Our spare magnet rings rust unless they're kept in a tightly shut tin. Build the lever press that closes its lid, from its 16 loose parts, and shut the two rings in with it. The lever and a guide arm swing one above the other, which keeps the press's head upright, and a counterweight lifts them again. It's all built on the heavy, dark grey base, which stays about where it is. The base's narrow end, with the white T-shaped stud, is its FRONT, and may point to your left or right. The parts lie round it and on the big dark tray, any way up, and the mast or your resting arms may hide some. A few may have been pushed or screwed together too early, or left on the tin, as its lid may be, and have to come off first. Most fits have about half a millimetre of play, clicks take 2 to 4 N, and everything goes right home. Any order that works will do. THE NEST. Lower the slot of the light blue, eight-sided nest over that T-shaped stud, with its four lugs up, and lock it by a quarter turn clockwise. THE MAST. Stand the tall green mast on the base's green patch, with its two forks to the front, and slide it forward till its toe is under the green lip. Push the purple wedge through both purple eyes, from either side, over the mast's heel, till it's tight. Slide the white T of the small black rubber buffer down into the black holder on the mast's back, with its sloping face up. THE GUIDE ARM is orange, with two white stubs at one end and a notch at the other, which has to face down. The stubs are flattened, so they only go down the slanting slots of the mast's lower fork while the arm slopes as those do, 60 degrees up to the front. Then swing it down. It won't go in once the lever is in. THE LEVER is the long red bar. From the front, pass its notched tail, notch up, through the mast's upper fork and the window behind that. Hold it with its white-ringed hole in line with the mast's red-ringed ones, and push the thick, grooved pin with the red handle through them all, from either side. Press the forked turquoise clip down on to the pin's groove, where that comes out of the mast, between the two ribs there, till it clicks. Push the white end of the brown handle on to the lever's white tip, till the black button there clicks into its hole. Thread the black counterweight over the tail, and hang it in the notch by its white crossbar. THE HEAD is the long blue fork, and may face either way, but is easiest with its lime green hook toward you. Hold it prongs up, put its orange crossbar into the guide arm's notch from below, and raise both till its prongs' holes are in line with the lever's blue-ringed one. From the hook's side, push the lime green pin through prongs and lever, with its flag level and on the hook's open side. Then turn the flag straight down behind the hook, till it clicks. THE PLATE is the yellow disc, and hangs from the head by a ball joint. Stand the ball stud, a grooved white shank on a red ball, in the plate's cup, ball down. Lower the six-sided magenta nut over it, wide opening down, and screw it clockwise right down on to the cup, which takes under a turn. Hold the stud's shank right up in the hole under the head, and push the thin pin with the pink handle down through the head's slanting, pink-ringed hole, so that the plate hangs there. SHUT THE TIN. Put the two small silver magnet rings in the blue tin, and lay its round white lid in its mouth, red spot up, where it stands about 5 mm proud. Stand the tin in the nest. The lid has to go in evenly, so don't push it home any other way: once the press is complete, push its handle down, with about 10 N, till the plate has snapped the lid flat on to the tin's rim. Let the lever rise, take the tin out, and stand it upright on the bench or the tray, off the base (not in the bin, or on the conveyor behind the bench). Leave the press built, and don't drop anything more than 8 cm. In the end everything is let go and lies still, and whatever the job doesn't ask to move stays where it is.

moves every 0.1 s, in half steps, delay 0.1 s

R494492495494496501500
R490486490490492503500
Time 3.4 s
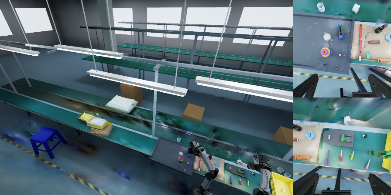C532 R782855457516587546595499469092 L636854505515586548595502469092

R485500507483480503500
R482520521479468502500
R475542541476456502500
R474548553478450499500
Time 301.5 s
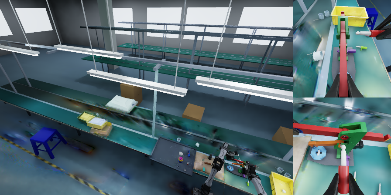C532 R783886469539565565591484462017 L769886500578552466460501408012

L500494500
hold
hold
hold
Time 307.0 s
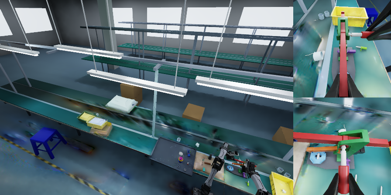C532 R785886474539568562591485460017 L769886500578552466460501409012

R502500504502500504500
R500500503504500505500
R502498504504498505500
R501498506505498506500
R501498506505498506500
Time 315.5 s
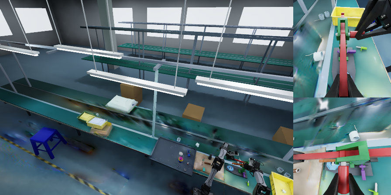C532 R789886481514569571588524460018 L769885500579552466460501409012

R504502511
R504502511
R504502508
R504502508
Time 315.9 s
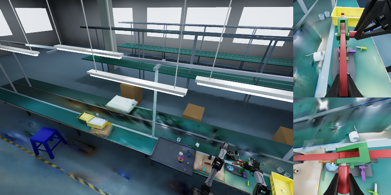C532 R789886482514569571589523460018 L769885500579552466460501409012

R504502508
R504502508
R504502508
R504502508
R502502507
R502502507
R502502507
R502502507
R502502507
R504500505503500500500
R503500502
R504500505
R504500505
R505500506
R505500506
R507500508
R507498508506500499500
R507498508
R507498508
R508498506
R508500506
R507498508
R507500508
R508498506
R508500506
R508498506
R508500506
R507500508
R507500508
R507498508
R507498508 L500498503498500496508
R507498508 L502492507497500490500
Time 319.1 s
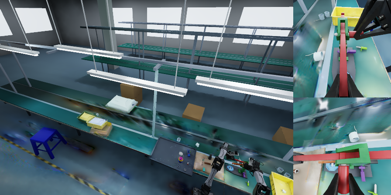C532 R789886482515569571589523460018 L769885500579552466460501409012

R507498508 L502496507496500489500
R507498508 L502498504494500488500
R507498508 L502498504494500488500
R507498508 L502496504496498489500
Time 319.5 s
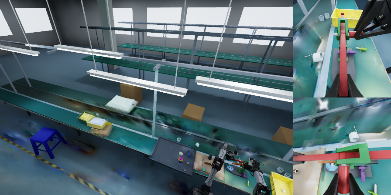C532 R789886482515569571589523460018 L769886500580548464459500409012

R507500508 L502494504497498490500
R507500508 L502492504500498490500
R507500508 L499486504500498490500
R507498508 L499486504498498489500
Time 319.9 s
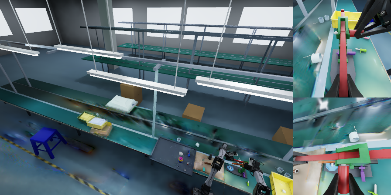C532 R789886482515569571589523460018 L769889500581545463459499409012

R507498508 L499486504498498489500
R507498508 L500486503498498489500
R508500506 L499486504500498490500
R508500506 L499484504500498490500
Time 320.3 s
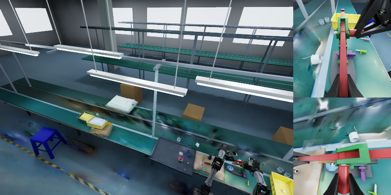C532 R789886482515569571589523460018 L769890500583541462459499409012

R508498506 L499484504500498490500
R505500506 L499484504500498490500
R505498506 L499484504500496490500
R507500508 L499484504500496490500
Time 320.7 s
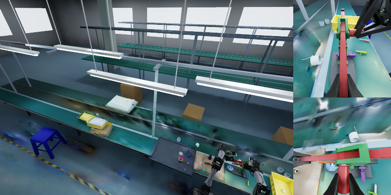C532 R789886482514569571589523460018 L770891500584538462459499409012

R508500506 L499484504500498490500
R508500506 L499482504500498490500
R508500506 L498484503499498492500
R505500506 L496486502499498492500
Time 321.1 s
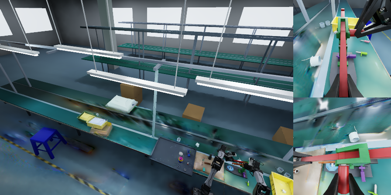C532 R789886482514569571589523460018 L770891500585536462459499409012

R505500506 L496486502498498493532
R507500508 L496486502499498494532
R508500506 L498482503499498494518
R508500506 L498478503
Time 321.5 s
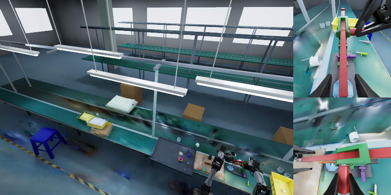C532 R789886482514568571589523460018 L770892500586534462460498409043

R508500506 L498478503
R505500506 L496478502
R505500506 L497478500
R507500508 L497480500
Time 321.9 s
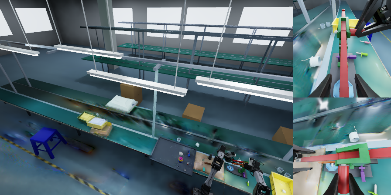C532 R789886482514568571589523460018 L770892500586533462460498408043

R508500506 L498482499
R508500506 L498490499
R508500506
R505500506 L500504500
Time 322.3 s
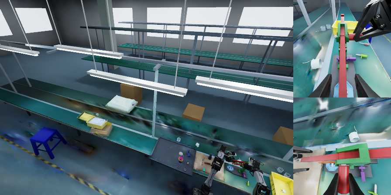C532 R789886482514568571589523460018 L770889499587532462460500409043

R505500506 L500506500
R508500506 L499504502
R508500506 L499504502
R508500506 L500504500
R505500506 L500504500
R505500506 L500504500
R505500506 L500504500
R508500506
R506500505
R505494506508500503500 L499498502
R503488510510500510500 L496490502500500497500
R506484512513500512500 L492490504
R508482516517500515500 L488488503
R513480517516502509500 L484488505
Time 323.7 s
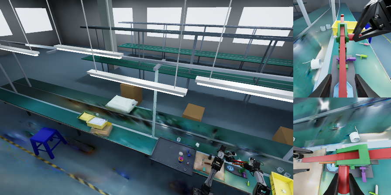C532 R789886482512568572588526461018 L770889499587532461459500409043

R515478516514504505500 L478486509498500499500
R513478517509504494500 L473482510
R511476518508504486500 L470480510
R514474518507504480500 L468476509
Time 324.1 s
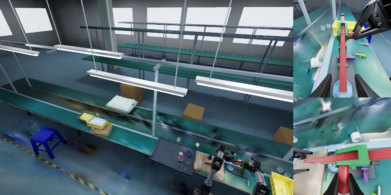C532 R789886483511567573588528461018 L768890500587531461460497408043

R516472519505504476500 L468472509
R516472519505504474500 L470468510505502496500
R514472518505504474500 L473464513506502495500
R514472518505502476500 L478462513508502493500
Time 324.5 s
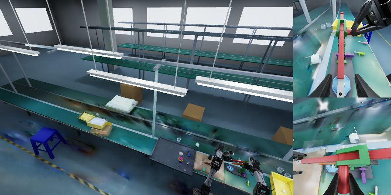C532 R789885483516568572589522459018 L764890502586532461460496408043

R510472517507498478500 L486464509508502493500
R504470518507496480500 L491466506506502495500
R507472518511496488500 L495468504506502495500
R508474516514498498500 L496468505506502495500
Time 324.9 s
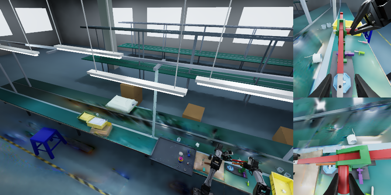C532 R790885484520568570590516459018 L762889503587532461460497408043

R512474514516498505500 L496468505506502495500
R513476512518500509500 L496468505506502495500
R509476514517498507500 L496474505505502496500
R509476514515500503500 L496486502
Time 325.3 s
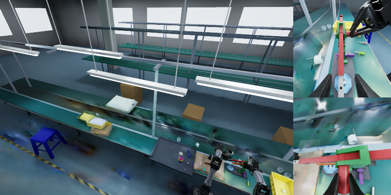C532 R790885484518568571590518460018 L762886503587531461460499409043

R509476514514500501500 L497494500
R509476514514500501500
R509476514514500501500
R509476514513502500500
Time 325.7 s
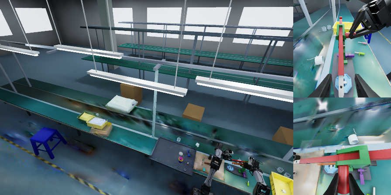C532 R790885484517568572590520460018 L761885503587531461459500409043

R509476514513502500500
R509476514513502500500
R509476514513502500500
R509476514513500500500
R509476514513500500500
R509476514513500500500
R509476514513500500500
R507482510510500500490
R505486506508500499490
R502490504506500499490
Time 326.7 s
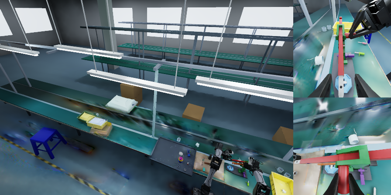C532 R790885484516568572590520460017 L761885503587531461459500409043

R500496500
R500500497503502500490
R499502494500502500490
R500502493
R499502494
R499502494502502501533
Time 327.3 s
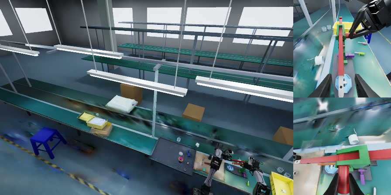C532 R790885484516568572590520460017 L761885503587531461459500409043

R499502494502502501533
R500504493500502500521
R495512486
R495512486495502504500
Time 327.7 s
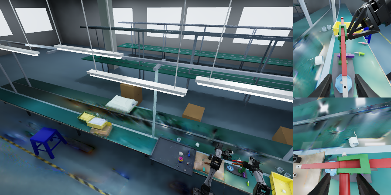C532 R790884485517565574590520461049 L761885503587531461459500409043

R495512486495502504500
R495510486
R497510488
R496506489
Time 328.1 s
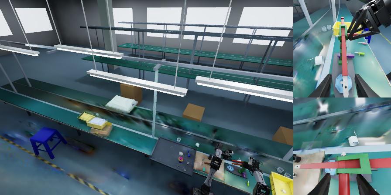C532 R790885485517566573590520461049 L761885503587531461459500409043

R496502492
R496500492
R496500492
R495502494
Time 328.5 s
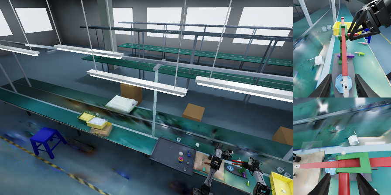C532 R790885484517566573589521460049 L761885503587531461459500409043

R496506495
R498506496
R500504497
hold
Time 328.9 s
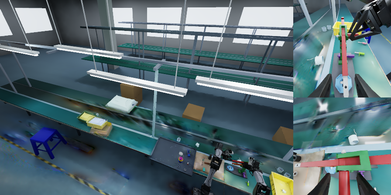C532 R790885484517567572589521460049 L761885503587531461459500409043

hold
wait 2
R500500497 L484502505499496504500
R498500493499500502500 L468500513496494509500
R497498490 L447506521493486520500
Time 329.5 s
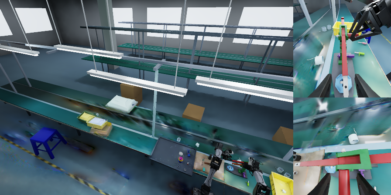C532 R789886483517567572589521460049 L761885503587531461460499409043

R494494488 L431512529493480530500
R495488484 L429524522490474537511
R494484481 L432530515489472542511
R497478478 L434536506488470543506
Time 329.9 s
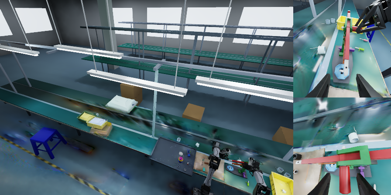C532 R789885482516568571589521460049 L752886508586539468469491405051

R497474473 L434548498484468545500
R499478482 L431560499479464549500
R499482492 L432564502479462549500
R500482500 L430562501479460549500
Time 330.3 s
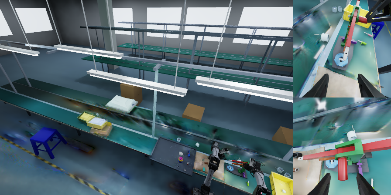C532 R788883478517569570588521458049 L744888509582552477485482403054

R500482503504496498500 L427560498480458547500
R501480506505496496500 L425556497481456546500
R502478507505496496500 L424556499482456544500
R501478506505496496500 L421554499482454544500
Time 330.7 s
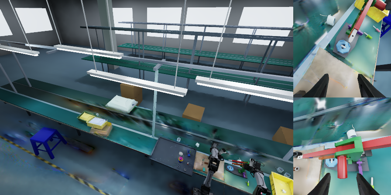C532 R788884477517570570588521458049 L735893508574566487506474404054

R501482506505496496500 L420556498484454543500
R498490503 L418556494484452543500
R498496503 L416554493484452543500
R498498503 L413552493486452542500
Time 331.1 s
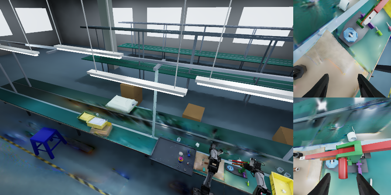C532 R788881478517568571589520459049 L725898508564577496530470409054

L410552491488450540500
L407552488488450540500
L405550487489450542500
L405548487492450541500
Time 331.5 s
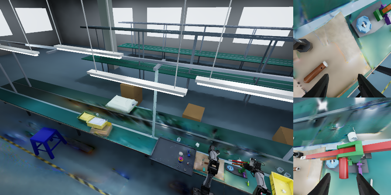C532 R788881478517568571589520460049 L715902506551586504553472420054

L401552482492450541500
L400552481492448541500
L399552482493448540500
L401552482494450538500
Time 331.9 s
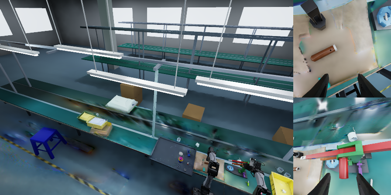C532 R788881478517568571589521460049 L703906504536593510572479434054

L404552482495454536500
L428542487499466529500
L437540488500470527500
L443540490501472526500
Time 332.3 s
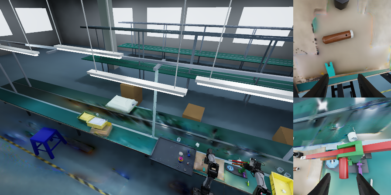C532 R788881478517568571589521460049 L693911501523597512585486449054

L446540492501476523500
L452538497503478520500
L459536502505482516500
L463534503505484516500
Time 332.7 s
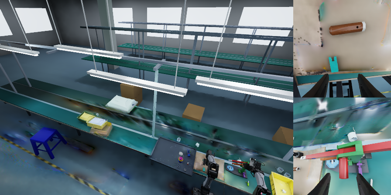C532 R788881478517568571589521460049 L689915499516598511590490457054

L468530503507488515500
L469530505505490514500
L470532500503490512500
L470532500503490512500
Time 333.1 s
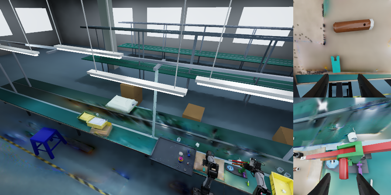C532 R788881478517568572589520460049 L687917498513598512591492460054

L473530500503492512500
L476524502503492512500
L478522503503494512500
L476520502503494512500
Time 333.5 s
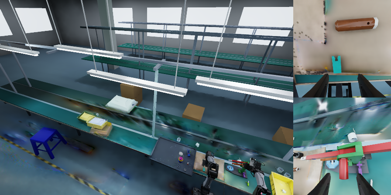C532 R788881478517568572589520460049 L686918498513598512592493462054

L476520502503494512500
L477520501502494511500
L482518501503496510500
L486512502502498507500
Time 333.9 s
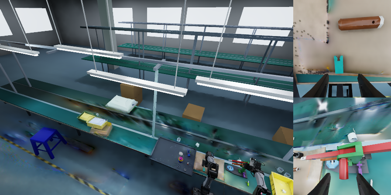C532 R788881478517568572589520460049 L685920498510599513593496463054

L492508501
L496504502
hold
hold
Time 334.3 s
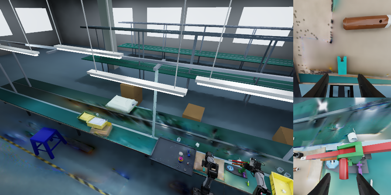C532 R788881478517568572589520460049 L683921499507599515593499464054

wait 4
L502506501
L503510502501500498500
L502516504
L502520504
L504522505
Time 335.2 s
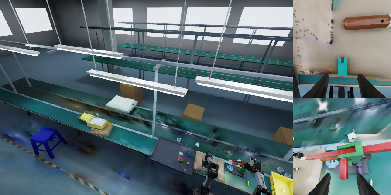C532 R788881478517568572589520460049 L683922498507599515593499464054

L505524506
L504526505
L505524506497500500500
L505524506
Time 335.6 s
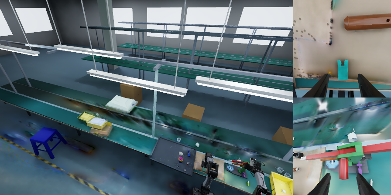C532 R788881478517568572589520460049 L683925499507598516593499464054

L504522505
L504522505
L504522505
L503520502
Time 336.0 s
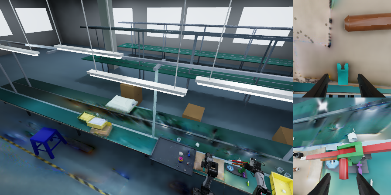C532 R788881478517568572589520460049 L684927499507599515593499464054

L503520502498498499500
L503520500
L503518500
L503514500
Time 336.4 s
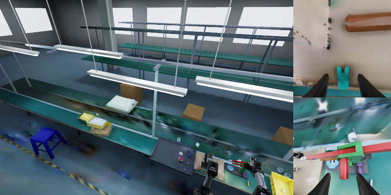C532 R788881478517568572589520460049 L684929500507599515593499464054

L502510501
L502508501
L503508500
L501508498
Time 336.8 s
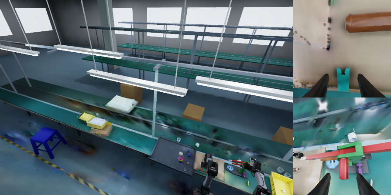C532 R788881478517568572589520460049 L684930500507599515593499464054

L501504498
hold
hold
hold
L501500498497500500460
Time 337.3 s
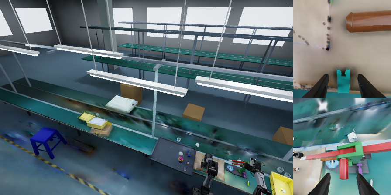C532 R788881478517568572589520460049 L684931500507599515594499465054

L501500498497500500460
L500500500497500500465
L500498500499500502480
L502498501500500500480
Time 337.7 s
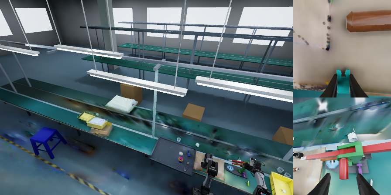C532 R788881478517568572589520460049 L683931500507599515594499465021

L502498501500500500480
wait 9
L501494498497500500490
L501492496
L500484493
L500478490
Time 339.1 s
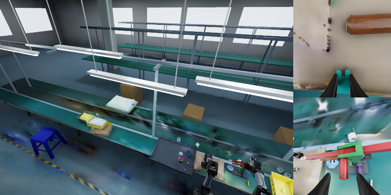C532 R788881478517568572589520460049 L684931500507599514594499465021

L506466499499498494490
L514454508506494489490
R490486480500502503500 L521450518510488480490
R480472460 L528448523514480471490
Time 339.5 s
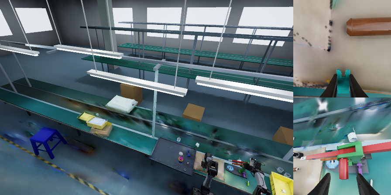C532 R788881478517568572589520460049 L684929501507599514594498467021

R452468450507506508500 L530446530516476465490
R432480445509508514500 L533448537519472461490
R433500456507508518500 L531454535519476464490
R442520477505508524500 L528460533519480467490
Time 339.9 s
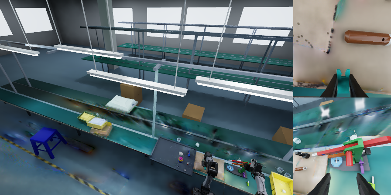C532 R782874472518561577589524461049 L687925504517597518597488478021

R453532493505510526500 L526464529517482470490
R456538502507510528500 L524468525517484470490
R457524511514510525500 L523470522514484471490
R453514527524512528500 L524466528519480464490
